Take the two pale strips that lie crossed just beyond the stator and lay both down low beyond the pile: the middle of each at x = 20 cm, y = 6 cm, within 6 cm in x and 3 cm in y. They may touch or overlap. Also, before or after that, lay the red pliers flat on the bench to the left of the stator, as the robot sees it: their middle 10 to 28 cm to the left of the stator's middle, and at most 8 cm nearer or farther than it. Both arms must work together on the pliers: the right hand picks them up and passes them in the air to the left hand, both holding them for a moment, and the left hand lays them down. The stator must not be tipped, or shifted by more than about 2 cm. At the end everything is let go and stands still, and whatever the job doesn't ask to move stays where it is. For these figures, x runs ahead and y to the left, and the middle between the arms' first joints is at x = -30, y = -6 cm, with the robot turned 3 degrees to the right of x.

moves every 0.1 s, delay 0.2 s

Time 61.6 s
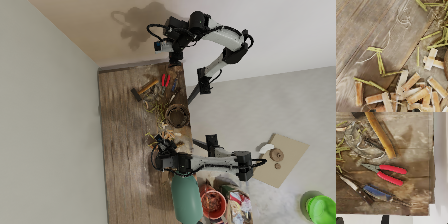C582 R501667349458590495488500599094 L489704235457577546580509560032

L492517531505524508500
L496527533505522503500
L500534533505519497500
L502521526505513497500
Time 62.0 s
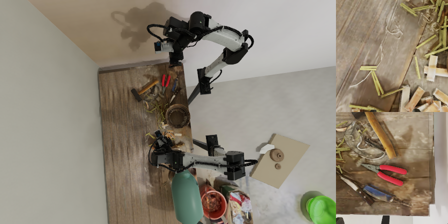C582 R501667349458590495488500599094 L485712241463576554589512545032

L505517522505510496500
L505513518505507496500
L506515518504507495500
L507515517504506494500
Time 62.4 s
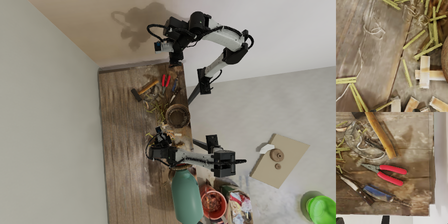C582 R501667349458590495488500599094 L486721246472577557593506537032

L507512516505505495500
L506509514505505496500
L506508513505504496500
L507508513505504496500
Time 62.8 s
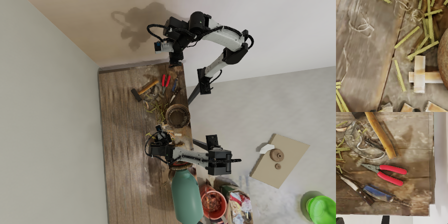C582 R501667349458590495488500599094 L487726248477579557594502535032

L508507514505505496500
L508508514505504495500
L509509513505504495500
L508507512505504496500
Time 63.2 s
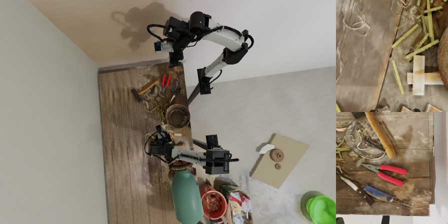C582 R501667349458590495488500599094 L488728249479580557594500534032

L507503511505504497500
L507501511505504497500
L507501511505504497500
L507501511505503497500
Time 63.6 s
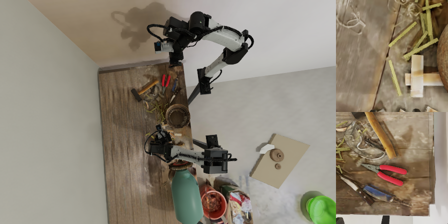C582 R501667349458590495488500599094 L488730249481580557594499534032

L507501511505503497500
L506500509504503497500
L505500506503502498500
L503500503
L502499501
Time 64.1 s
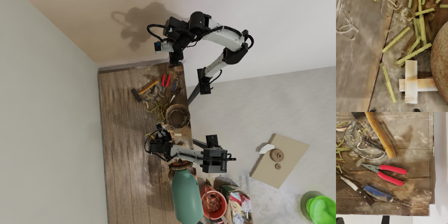C582 R501667349458590495488500599094 L489730251483578560595496531032

hold
hold
hold
L502503503499501499500
